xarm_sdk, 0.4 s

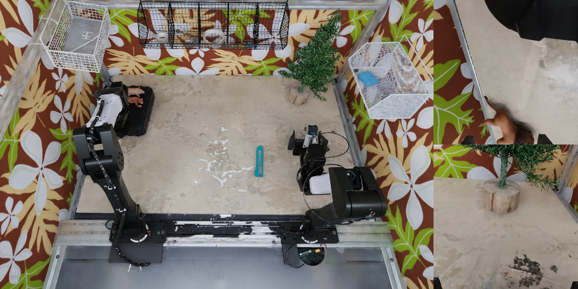R 355 -325 112, 96 -18 -22, -16 -98 10, 91. L 350 442 107, -6 47 -88, -17 -87 -46, 40. Camera -170 25 980, 48 0 -88, 0 -100 0
right.set_servo_cartesian([355.3, -324.9, 111.6, 155.0, -75.9, 15.4])
right.set_gripper_position(850)
left.set_servo_cartesian([350.3, 441.8, 107.3, -152.4, 7.8, -6.8])
left.set_gripper_position(378)

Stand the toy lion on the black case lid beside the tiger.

right.set_servo_cartesian([355.3, -325.1, 111.8, 154.9, -75.9, 15.4])
left.set_servo_cartesian([298.0, 463.1, 102.0, -149.3, 3.8, 16.3])
left.set_gripper_position(366)
